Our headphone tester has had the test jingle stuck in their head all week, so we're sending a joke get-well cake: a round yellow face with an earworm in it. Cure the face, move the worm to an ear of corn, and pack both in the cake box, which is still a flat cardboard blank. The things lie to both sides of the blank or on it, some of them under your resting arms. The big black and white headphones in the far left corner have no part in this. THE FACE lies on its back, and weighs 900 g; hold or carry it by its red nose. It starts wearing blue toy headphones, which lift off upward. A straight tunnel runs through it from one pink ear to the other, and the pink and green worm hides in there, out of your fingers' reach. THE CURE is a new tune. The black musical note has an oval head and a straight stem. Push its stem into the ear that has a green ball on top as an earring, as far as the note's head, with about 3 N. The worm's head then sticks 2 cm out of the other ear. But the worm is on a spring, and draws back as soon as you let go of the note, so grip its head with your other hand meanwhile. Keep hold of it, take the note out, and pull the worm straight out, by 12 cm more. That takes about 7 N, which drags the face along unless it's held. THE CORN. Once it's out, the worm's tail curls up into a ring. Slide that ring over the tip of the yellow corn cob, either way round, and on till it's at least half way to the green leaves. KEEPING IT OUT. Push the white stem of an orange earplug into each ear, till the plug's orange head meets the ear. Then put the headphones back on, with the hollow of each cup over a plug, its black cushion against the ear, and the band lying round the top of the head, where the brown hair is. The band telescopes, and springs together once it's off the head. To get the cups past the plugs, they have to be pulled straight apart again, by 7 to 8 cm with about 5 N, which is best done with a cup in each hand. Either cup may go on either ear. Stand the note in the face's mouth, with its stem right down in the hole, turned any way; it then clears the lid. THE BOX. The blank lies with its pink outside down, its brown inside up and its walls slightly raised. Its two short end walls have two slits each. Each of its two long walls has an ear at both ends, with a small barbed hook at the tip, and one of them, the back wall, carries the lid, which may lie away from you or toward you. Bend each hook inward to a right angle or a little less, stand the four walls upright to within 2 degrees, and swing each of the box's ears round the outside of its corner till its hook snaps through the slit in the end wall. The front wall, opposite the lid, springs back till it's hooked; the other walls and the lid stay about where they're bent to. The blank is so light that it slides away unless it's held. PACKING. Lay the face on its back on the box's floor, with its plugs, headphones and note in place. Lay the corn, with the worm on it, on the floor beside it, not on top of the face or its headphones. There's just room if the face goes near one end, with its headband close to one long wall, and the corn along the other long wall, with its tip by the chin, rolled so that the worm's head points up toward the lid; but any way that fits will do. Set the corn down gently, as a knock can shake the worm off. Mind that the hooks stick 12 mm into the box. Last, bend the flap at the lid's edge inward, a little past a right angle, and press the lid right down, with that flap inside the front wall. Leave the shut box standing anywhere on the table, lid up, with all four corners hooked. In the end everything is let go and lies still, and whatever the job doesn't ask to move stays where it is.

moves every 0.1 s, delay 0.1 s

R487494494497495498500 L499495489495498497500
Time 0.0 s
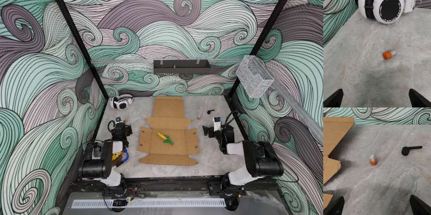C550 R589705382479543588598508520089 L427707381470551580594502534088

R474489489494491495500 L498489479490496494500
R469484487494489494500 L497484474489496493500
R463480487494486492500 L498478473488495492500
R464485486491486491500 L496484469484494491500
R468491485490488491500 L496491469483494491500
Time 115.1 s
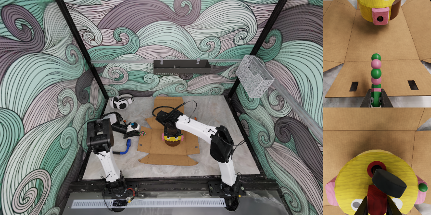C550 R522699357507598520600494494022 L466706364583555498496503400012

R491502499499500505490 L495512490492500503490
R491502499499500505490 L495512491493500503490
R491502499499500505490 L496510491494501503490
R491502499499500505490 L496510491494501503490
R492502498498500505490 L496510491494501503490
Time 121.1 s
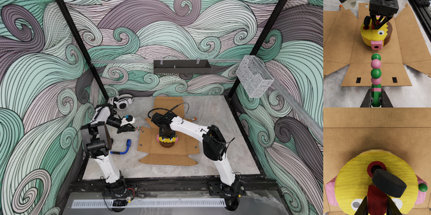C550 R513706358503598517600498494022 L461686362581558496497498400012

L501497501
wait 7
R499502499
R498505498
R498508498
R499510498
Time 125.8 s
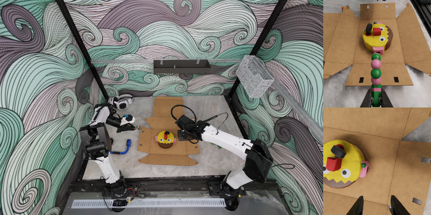C550 R540694353488591539599507515036 L461684362581559498497501400012

R534520491502491498500
R535523490501489499500
R545527485501488498500
R535524488499491498500
R530523488500489499500
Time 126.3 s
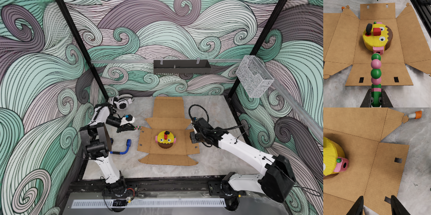C550 R556693353484586548597506522036 L461684362581559498497501400012

R532526487500488500500
R542529484500487500500
R529526486498489500500
R524524486499486500500
R525526485499485501500
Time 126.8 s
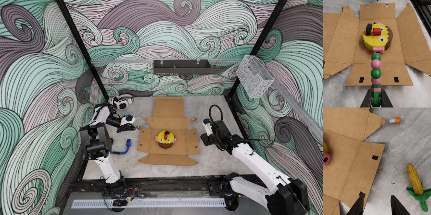C550 R571692352480581555595504530036 L461684362581559498497501400012

R536528482500485502500
R527525484499486502500
R521527483499483503500
R520530482499481504500
R522532480498483505500
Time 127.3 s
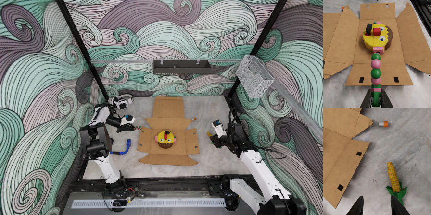C550 R587692351476576560593499538036 L461684362581559498497501400012

R521534480499482506500
R516538479500480507500
R504537480497482508500
R500539480497483509500
R495536482498484510500
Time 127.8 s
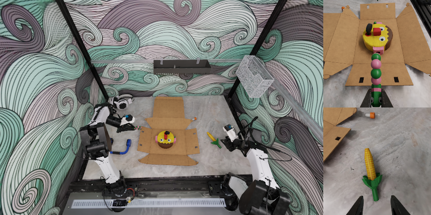C550 R603696350473574562588494546036 L461684362581559498497501400012

R499534481499488511500
R492531482498490512500
R488528483498491512500
R487526484498492512500
R489527484497494513500
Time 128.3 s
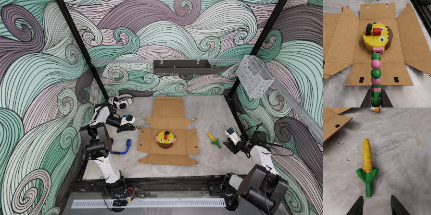C550 R608701349467572561583491555036 L461684362581559498497501400012

R489526485497495513500
R488524486498495513500
R488522486498495513500
R488521486498496513500
R487519487498496513500
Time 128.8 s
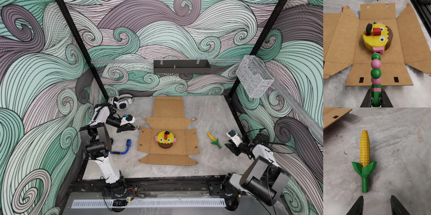C550 R611705348464571560581491559036 L461684362581559498497501400012

R484515488498497513500
R482513489498498513500
R482511489497499513500
R482512489497499513500
R482512489496500513500
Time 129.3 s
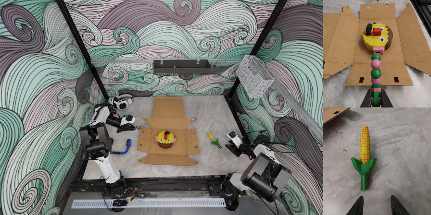C550 R612707347463571560579490561036 L461684362581559498497501400012

R482512489496500513500
R482512489496500513500
R482512489496500513500
R482512489496500513500
R482512489496500513500
R482512489496500513500
R482512489496500513500
R483512489496500513500
R486510490496500511500
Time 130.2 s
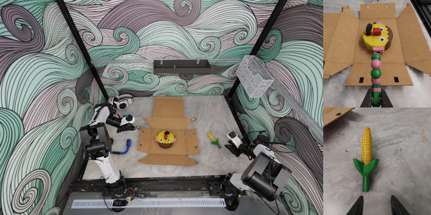C550 R611708347460570559579493561036 L461684362581559498497501400012

R490505493497500507500
R493503495499500505500
R494503495499500504500
R494503495498500504500
R494504494498500504500
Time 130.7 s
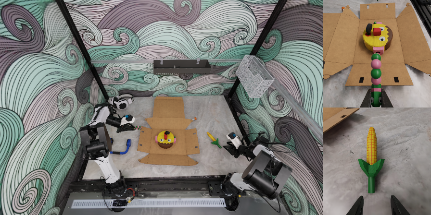C550 R609709346457568559579498561036 L461684362581559498497501400012

R494504494498500503500
R494504495498500503500
R494504495498500503500
R494504494498500503500
R494504494498500503500
R493504494498500503500
R490515498498500503500 L500500500484488500490
R487527503498500503500 L500500500468475500490
R486531507498501503500 L500500500454465501490
R486528513 L500500500447460501490
R492519515 L500500500443457501490
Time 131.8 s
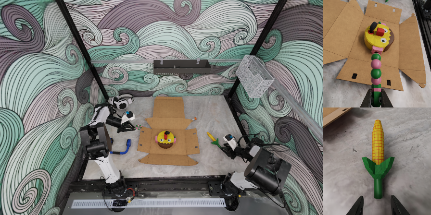C550 R605716346454568557579502562036 L461684362581559499518474405011

R495515515501503499500 L499499500442455501490
R499511509500503499500 L500499500441455501490
R501508504499503499500 L500499500441454501490
R502506501498503499500 L500498500440454501490
R500506499498502500500 L500498500440454501490
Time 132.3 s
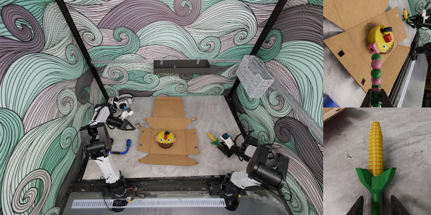C550 R603719351454567559579500561036 L460685362580560499556426463011

R499507497497501500500 L500498500441455501490
R498507497497501500500 L500498500441455501490
R498507496497501500500 L500499500440454501490
R498507496497501500500 L500499500440454501490
R498507496497501500500 L500499500440454501490
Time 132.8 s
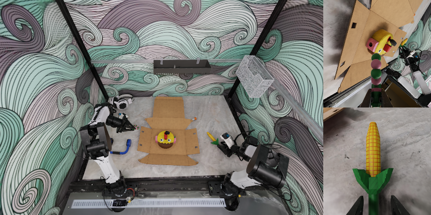C550 R604719351455566560580500561036 L460686362579562499554432549012

R498507496497501500500 L500499500440454501490
R498507496497501500500 L509492500459463506490
R497507496497501500500 L519486499477473512490
R497507496497501500500 L525479499492482518490
R498506496497500500500 L526475496500487522490
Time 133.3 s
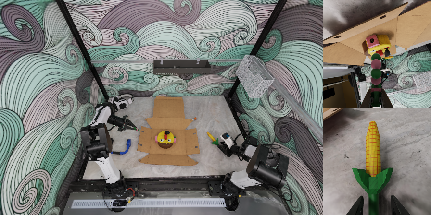C550 R604719351455567560580500560036 L463684362576565499524473593012

R499504498 L520479499503487522490
R499504498 L513487502503487521490
R499504498 L505494505503489516490
R499504498 L501494506504490515490
R499504498 L500492507505491514490
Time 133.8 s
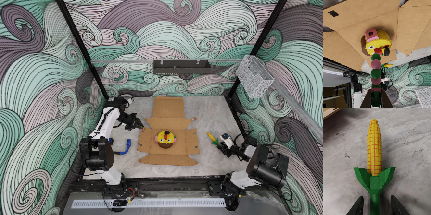C550 R603720351455567559580500560036 L474677359562579504522479595012

R499503498 L502489506507492513490
R500503498 L501487507508494510490
R499503498 L499487507509494509490
R499503498 L498487508508495509490
R499503498 L500486507509495509490
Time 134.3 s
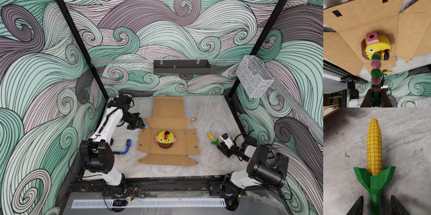C550 R603720351455567559580500560036 L476676359553584506519481596012

R499502498 L501485507509495509490
R499503498 L500486506509495509490
R499502498 L498487507508496507490
R499502498 L496488507508496505490
R499502498 L494490507508497504490
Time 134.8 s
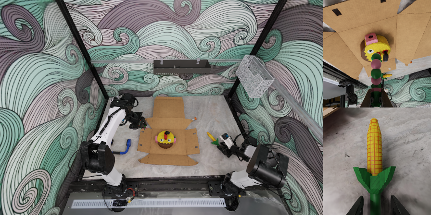C550 R603720351455567559580500560036 L478674359548588508519481596012

R499502498 L495491506507497504490
R499502498 L495491506507498503490
R499502498 L495490506507498503490
R499502498 L496490505508498503490
R499502499 L496490505508498503490
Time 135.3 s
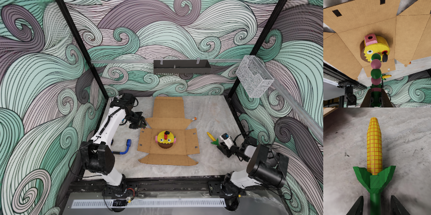C550 R603720351456568559580501560036 L478674359547588508518481596012

L495491505507498503490
L495491505507498503490
L496491505507498503490
L496491505507498503490
L495491505507498503490
L496491505507498503490
L496491505507498503490
L496491505507498503490
L495491505507498503490
R499501500 L495491505507498503490
